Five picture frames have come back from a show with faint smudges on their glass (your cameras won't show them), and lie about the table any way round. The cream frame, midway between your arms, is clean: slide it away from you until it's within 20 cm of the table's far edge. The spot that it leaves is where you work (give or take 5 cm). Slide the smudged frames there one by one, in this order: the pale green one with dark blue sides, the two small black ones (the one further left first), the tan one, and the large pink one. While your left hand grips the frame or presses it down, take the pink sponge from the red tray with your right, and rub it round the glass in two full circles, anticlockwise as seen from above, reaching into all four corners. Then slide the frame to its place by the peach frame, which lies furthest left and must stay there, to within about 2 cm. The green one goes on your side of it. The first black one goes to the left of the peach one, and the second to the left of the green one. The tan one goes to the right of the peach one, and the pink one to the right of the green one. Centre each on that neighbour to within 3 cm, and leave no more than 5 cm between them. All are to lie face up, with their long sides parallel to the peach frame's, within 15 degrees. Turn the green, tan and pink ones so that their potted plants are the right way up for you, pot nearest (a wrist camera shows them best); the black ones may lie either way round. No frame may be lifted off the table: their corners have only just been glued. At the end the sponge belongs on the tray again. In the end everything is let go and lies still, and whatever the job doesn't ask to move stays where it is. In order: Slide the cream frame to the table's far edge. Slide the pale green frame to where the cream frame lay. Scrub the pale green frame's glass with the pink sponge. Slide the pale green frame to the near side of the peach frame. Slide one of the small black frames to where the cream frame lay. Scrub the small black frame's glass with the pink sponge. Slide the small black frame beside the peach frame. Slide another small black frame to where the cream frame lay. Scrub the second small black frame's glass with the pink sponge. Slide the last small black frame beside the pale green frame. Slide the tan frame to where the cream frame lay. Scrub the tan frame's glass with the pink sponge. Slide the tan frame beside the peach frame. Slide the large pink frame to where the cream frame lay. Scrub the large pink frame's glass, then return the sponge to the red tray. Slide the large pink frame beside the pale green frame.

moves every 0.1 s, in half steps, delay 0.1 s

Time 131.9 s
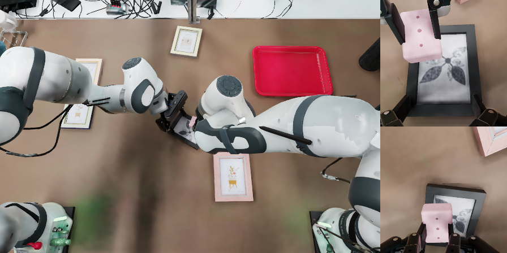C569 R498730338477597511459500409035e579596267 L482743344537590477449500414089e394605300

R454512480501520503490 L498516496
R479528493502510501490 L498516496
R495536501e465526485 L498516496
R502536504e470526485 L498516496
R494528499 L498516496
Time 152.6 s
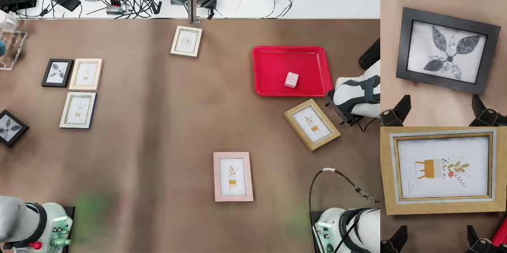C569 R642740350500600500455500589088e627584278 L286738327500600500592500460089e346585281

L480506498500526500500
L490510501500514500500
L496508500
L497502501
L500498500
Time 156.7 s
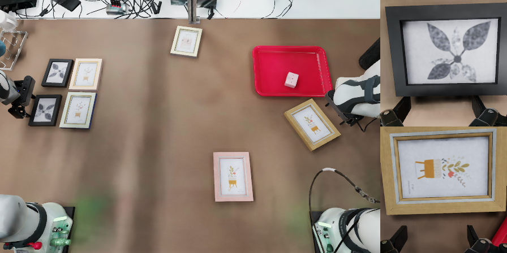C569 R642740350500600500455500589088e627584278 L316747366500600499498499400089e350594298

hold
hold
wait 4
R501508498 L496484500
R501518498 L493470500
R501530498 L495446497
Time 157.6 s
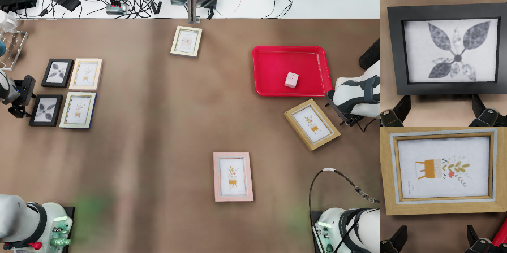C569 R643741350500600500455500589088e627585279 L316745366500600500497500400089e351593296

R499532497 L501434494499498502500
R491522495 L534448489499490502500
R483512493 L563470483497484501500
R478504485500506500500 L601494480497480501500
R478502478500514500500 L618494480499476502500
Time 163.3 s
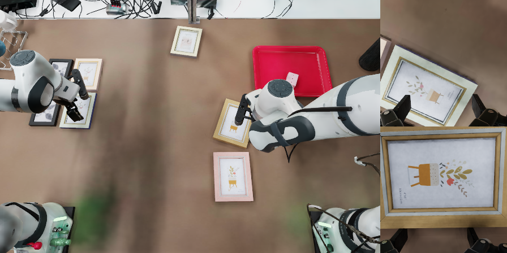C569 R558747336500600500533500594088e595590275 L377732355500600500543500410089e367581276

R447504520
R446504518500504500500
R445504515500506500500
R444504514500512500500
R443504511500516500500
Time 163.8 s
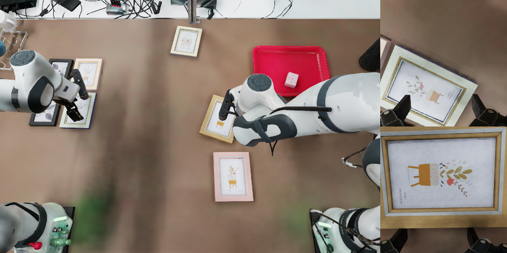C569 R544747340500600500536500593088e588594276 L377732355500600500543500410089e367581276

R443504511500520500500
R443504511500524500500
R447504511498522499500
R452504512498520499500
R468504512500514500500
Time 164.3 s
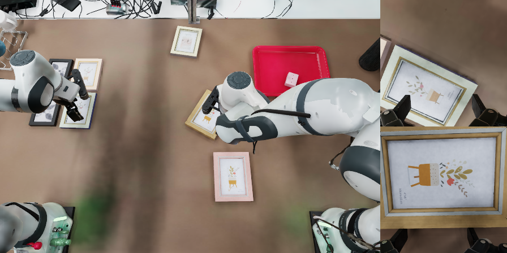C569 R530747343500600500553500585088e582598277 L377732355500600500543500410089e367581276

R481504510500508500500
R492504502
R496502502
hold
R498504499
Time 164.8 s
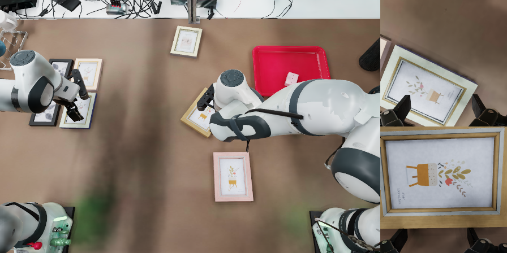C569 R527747344501600500557500582088e580600277 L377732355500600500543500410089e367581276

R498504499
R498504499
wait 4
R503486499 L515500502
R505474496 L529500505501498498500
R516446496500504500500 L571500513502492497500
R526430494498506499500 L600502518505490496500
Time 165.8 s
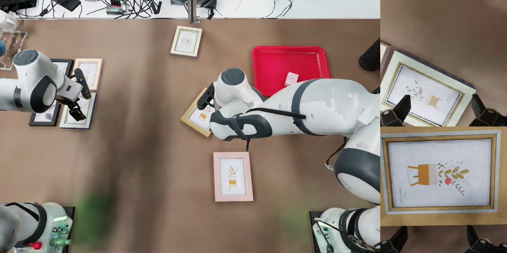C569 R527744344500600500558500581088e581599276 L381731356501600501544500410089e369581276

R547444511497514501483 L629504524506488497500
R559468525495524501483 L634506524507486495500
R584494546493536500485 L636504528506488494500
R594496556490544501495 L636504528506488494500
R603494566488548500500 L636504528505486496500
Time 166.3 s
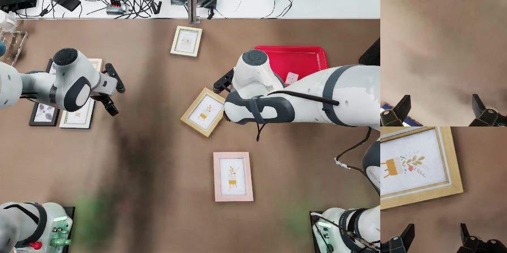C569 R542734352498600496576504565071e590593276 L415732362506600506554502416089e379585281

R605496570487550502500 L637504526506486494500
R603498570487550499500 L636502528506486494500
R604500569487550499500 L634502528506486494500
R604498569486550497500 L636504528505488496500
R604498571486550497500 L636504528505488496500
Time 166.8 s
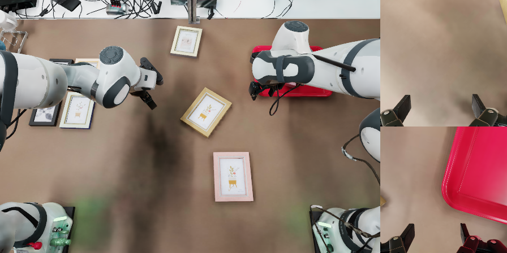C569 R571733370494599486597509521071e596596286 L452732368511599512564503423089e394594286

R603498570485548494500 L635502529505486496500e556552523
R597498567485548494500 L634502528505486496500e554556522
R586498559487542495500 L635502529506488494500
R576498553489536496500 L638504529506488494500
R558498540489528496500 L639504527505486496500
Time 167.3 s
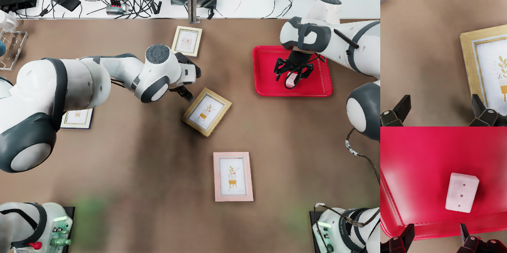C569 R598733388491597478597504477071e600606299 L488733375515597518572502431089e409609291

R546498533490522497500 L637502530505486496500
R527498522495514497500 L633502530506488494500
R518498513497508498500 L625504528506488494500
R505498503 L600512523505490496500
R504498500 L580518518502494497500
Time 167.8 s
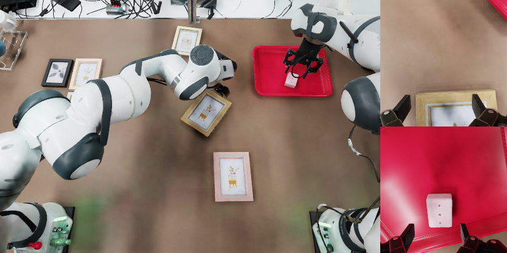C569 R607733394489596474593500463071e603612305 L522734380518595524580500440089e423632293

L541524512
L518524508
L503510502
L504500498
L502496497
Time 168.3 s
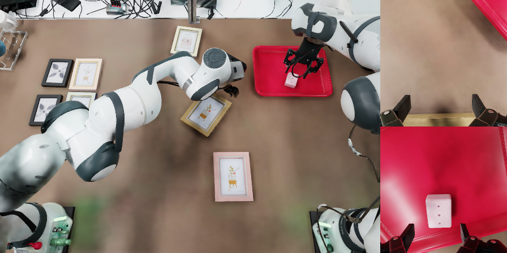C569 R607733395489596474593500462071e603613306 L530739383519595525581500441089e427648294

hold
hold
hold
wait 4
L502508504
L503516506500502500500
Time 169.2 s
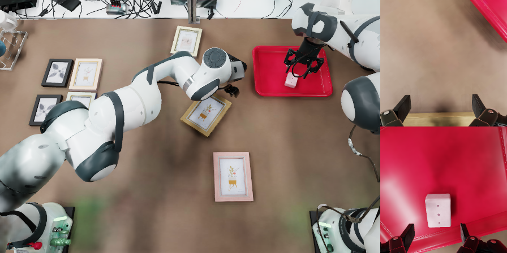C569 R607733394489596474593500462071e603612306 L530739382519595524581499441089e427648294

L501526505
L501530503
L498522496
L495516493
L490510485500502500500
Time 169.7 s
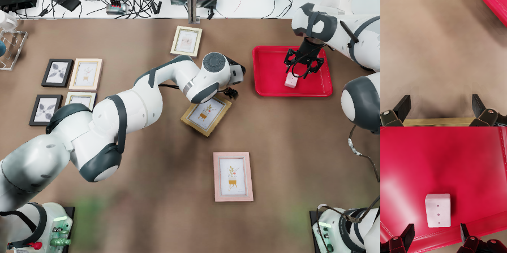C569 R607733394489596474593500462071e603612306 L530745382519595524580499441089e427652294

L489506480500504500500
L487502467500512500500
L484500459500516500500
L479500449499518502500
L474500448498520503500
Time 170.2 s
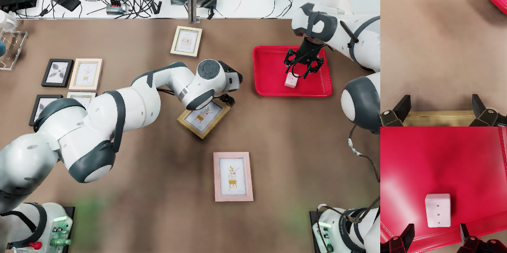C569 R607733394489596474593500462071e603612306 L527746374521595522575499434089e426640292

L472502449494520506500
L470500453494518506500
L472500461494514506500
L473500466494512506500
L481502480495508504500
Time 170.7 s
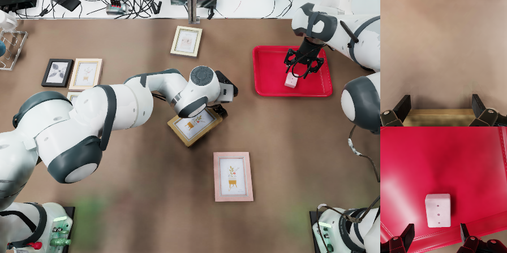C569 R607733394489596474593500462071e604612306 L520746362519597515563500423089e423628290

L486500488497504505500
L493500496
hold
hold
hold
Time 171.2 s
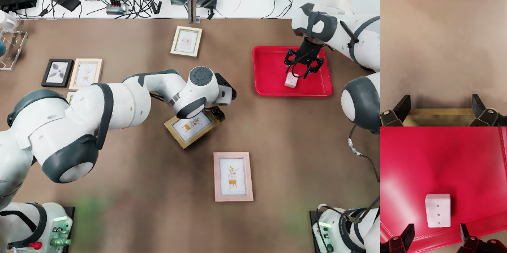C569 R607733394489596474593500462071e604612306 L518746359517598513561500421089e422625290

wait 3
L505486503
L506470506
L502446501
L493434496501500498500
L462454474503500495500
L435480453505500491500
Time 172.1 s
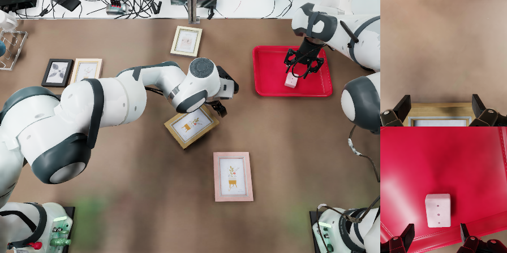C569 R607733394489596474593500462071e604612306 L517735360517598513561500421089e419619288

L402500430509502489500
L389498420510502487500
L386496418510502487500
L391498424510502487500
L413502439508502491500
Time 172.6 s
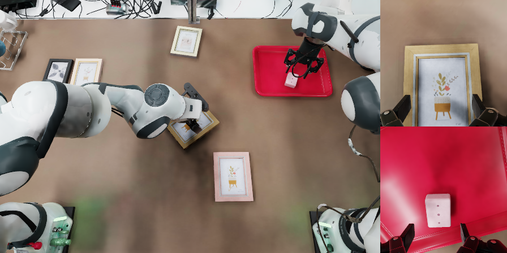C569 R607733394489596474593500462071e604613306 L492734342527594520560499420089e407599280

L428504449507502492500
R500512500 L460518473505500496500
R500524500 L478532485
R499534502 L497534498
R498538503 L501530503
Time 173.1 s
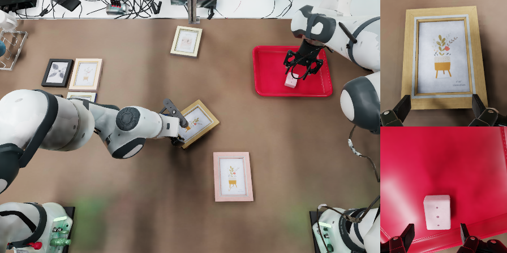C569 R607736394490596474593500462071e603613306 L479738333531592523560500420089e403594277

R497526505 L502520504
R500518504 L501518503
R498510503502502501460 L502514501
R498508503502502501460 L500512500
R499506502500500500460 L500512500
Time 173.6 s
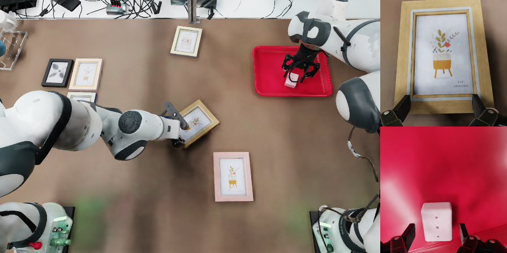C569 R607741394489596474592500462064e603616308 L480743333531592523560500420089e407598279

R499504502500500500460 L497514498
R499502502500500500460 L495512497
R499502502500500500460 L493512496
R499502502500500500465 L493512496
R499502502500500500465 L493512496
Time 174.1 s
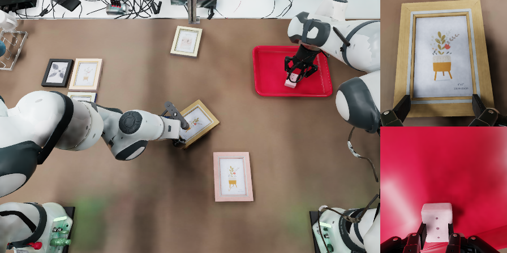C569 R607741394489596475592500461035e603616308 L480743333532592524560500420089e407598279

R499488502500500500465 L493512496
R499472502 L493512496
R490448494 L493512496
R484434488500502500490 L493512496
R454454471498506499490 L493512496
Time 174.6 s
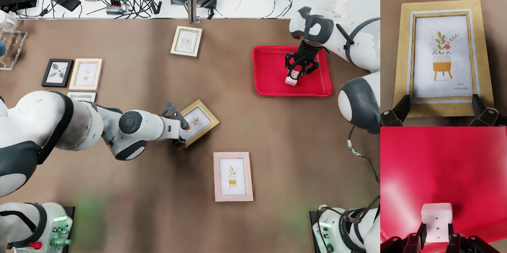C569 R606734395489596475592500461035e602613306 L480743333532592524560500420089e407598279

R431482460498510499490 L493512496
R401502448501512498490 L493512496
R385500443503516499490 L493512496
R380494436502518501490 L493512496
R384498438502516501490 L493512496
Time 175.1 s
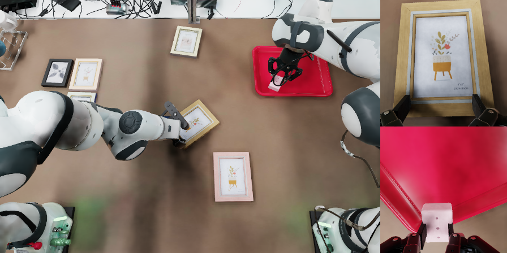C569 R582730383487596476587500451035e596605296 L480743333532592524560500420089e407598279

R385500439503516499490 L493512496
R383500440501516498490 L493512496
R381498439500516500490 L493512496
R383498442500518500490 L493512496
R386498442502518501490 L493512496
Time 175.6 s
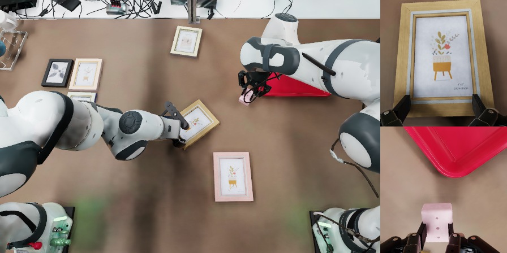C569 R550730367484596478579499438035e588600285 L480743333532592524560500420089e407598279

R383498440502516501490 L493512496
R383500440500516500490 L493512496
R385500443500516500490 L493512496
R385500448499516502490e476508482 L493512496
R386500449499516502490e475510483 L493512496
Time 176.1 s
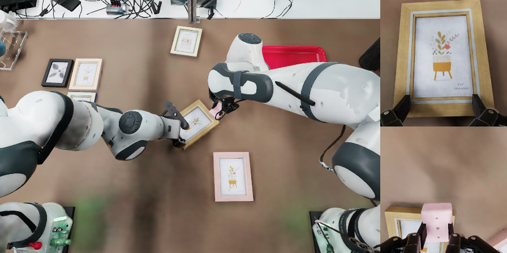C569 R518730350480596481568500427035e581599277 L480743333532592524560500420089e407598279

R407500458500514500490 L493512496
R421502464500510500490 L493512496
R448512477500506500490 L493512496
R468520488500506500490 L493512496
R488528497 L493512496
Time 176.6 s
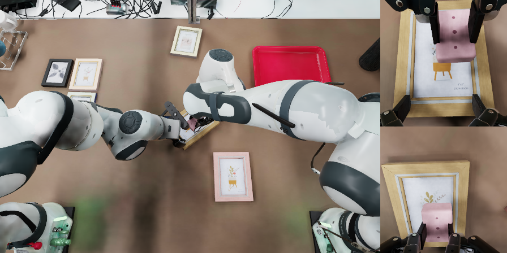C569 R497732340479596483560499420035e574603273 L480743333532592524560500420089e407598279

R494532499 L493512496
R499530502 L493512496
R499526502 L493512496
R497516501 L493512496
R497514501 L493512496
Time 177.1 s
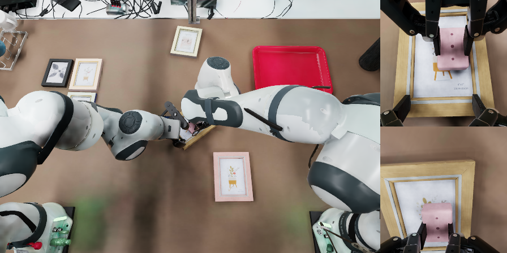C569 R496739340479596483559499420035e571607275 L480743333532592524560500420089e407598279

R497510501 L493512496
R497510501 L493512496
R497508501 L493512496
R497508501 L493512496
R497508501 L493512496
R497506501 L493512496
R497506501 L493512496
R497506501 L493512496
R499508502 L493512496
R499508502 L493512496
R518506508502498501490 L493516496
R540504514 L493520496
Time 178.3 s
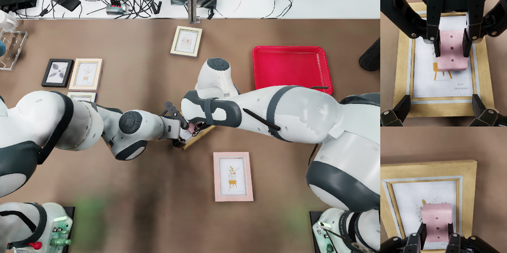C569 R496740340478596483560499420035e571607275 L480743333532592524560500420089e407598279

R553506521 L493520496
R550506522 L490518494
R508506534 L488518493
R478506547 L488518493
R464506551 L488518493
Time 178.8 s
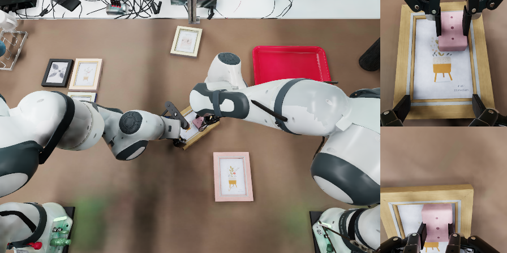C569 R503740347478596484560500420035e573607277 L481744334532591524560500420089e408599279

R468506544 L488518493
R470506513 L488518493
R467506486 L489518491
R458506464 L488518493
R453506461 L488518493
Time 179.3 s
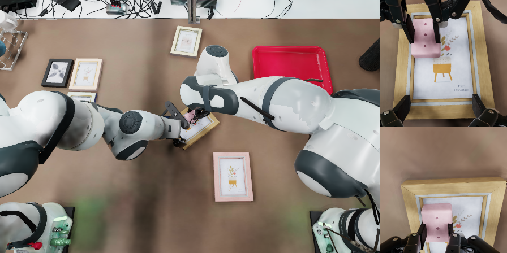C569 R494740351478596484560500420035e569613280 L481744334532591524560500420089e408599279

R455506465 L489518491
R458506469 L488518493
R463506472 L488518493
R469506478 L489518491
R502506469 L489518491
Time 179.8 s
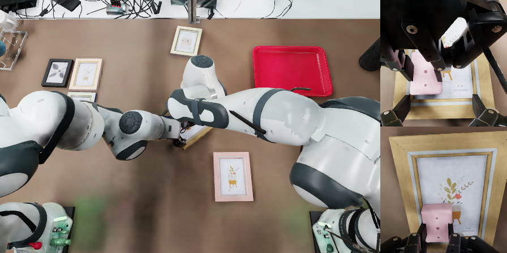C569 R483740343478596484560500420035e566614276 L481744334532591524560500420089e408599279

R529506454 L488518493
R544506444 L488518493
R540506447 L489518491
R535506483 L489518491
R538506510 L488518493
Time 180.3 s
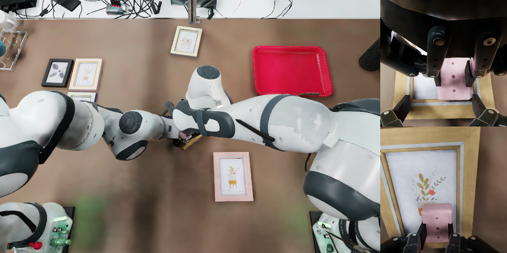C569 R489740334478596484560501420035e569608272 L481744334532591524560500420089e408599279

R548506530 L488518493
R554506535 L488518493
R553506533 L489518491
R549506531 L488518493
R542506527 L488518493
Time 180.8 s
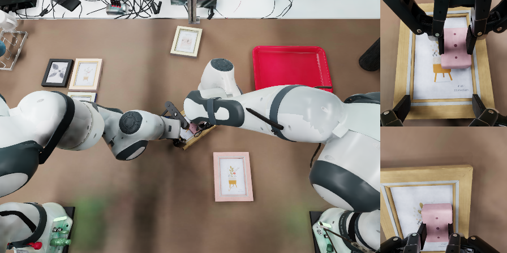C569 R499740341478596484560500420035e572606275 L481744334532591524560500420089e408599279

R536506521 L489518491
R503506532 L489518491
R477504544 L488518493
R464506551 L488518493
R468508544 L488518493
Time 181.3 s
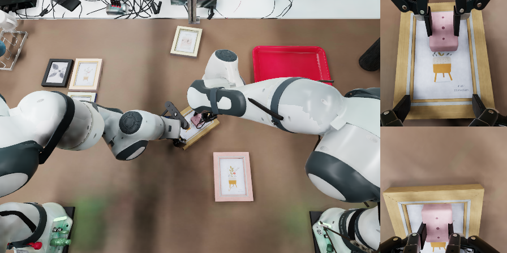C569 R501740349478596484560500420035e572609279 L481744334532591524560500420089e408599279

R470506513 L488518493
R466506487 L488518493
R459506467 L489518491
R453506461 L489518491
R455506465 L488518493
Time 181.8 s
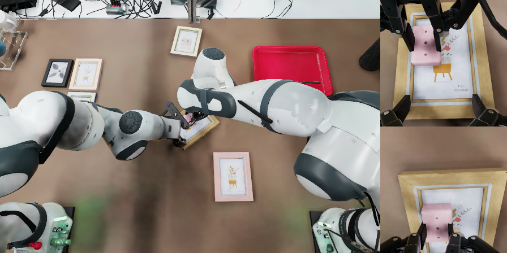C569 R491740349478596484560500420035e568613279 L481744334532591524560500420089e408599279

R457506466 L488518493
R463506472 L489518491
R471506479 L489518491
R502506469 L488518493
R529506454 L488518493
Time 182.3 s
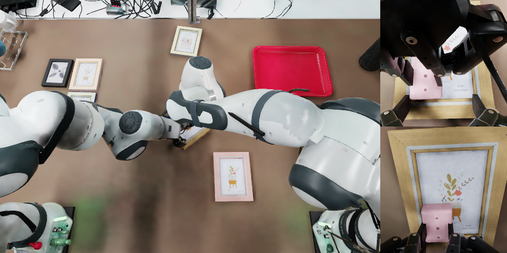C569 R483740342478596484560500420035e566614276 L481744334532591524560500420089e408599279

R542506443 L489518491
R540506447 L489518491
R535506483 L488518493
R538506510 L488518493
R547506531 L489518491
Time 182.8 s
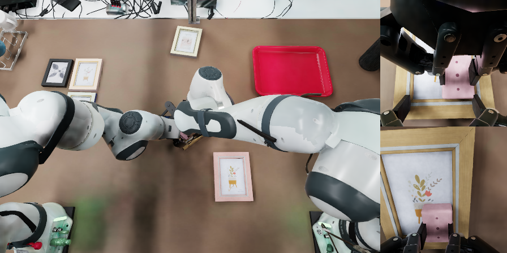C569 R490740334478596484560501420035e569607272 L481744334532591524560500420089e408599279

R554506535e521494524 L489518491
R553506533e521492524 L488518493
R551506532 L488518493
R542506527 L489518491
R535506520 L489518491
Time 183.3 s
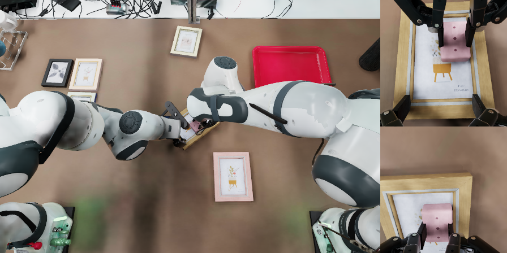C569 R501740342477596484560500420035e573606277 L481744334532591524560500420089e408599279

R499506530 L488518493
R469504542 L488518493
R469506533 L489518491
R490508510 L489518491
R505504499 L488518493
